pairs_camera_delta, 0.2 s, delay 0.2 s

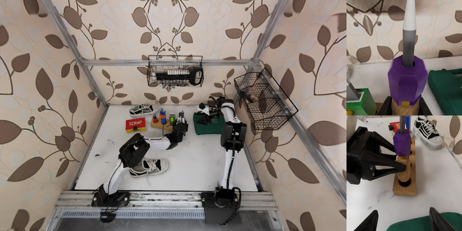R 169 18 958, -84 25 47, 13 -76 64, 68. L 61 23 974, 18 -64 75, 98 13 -12, 30. Camera 912, -1 -63 -77

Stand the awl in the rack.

R: rotation rx=-0.1 ry=+0.0 rz=+0.0 grip=-1 | L: position x=+0 y=+8 z=+12 rotation rx=-0.3 ry=+0.4 rz=+0.1 grip=-30
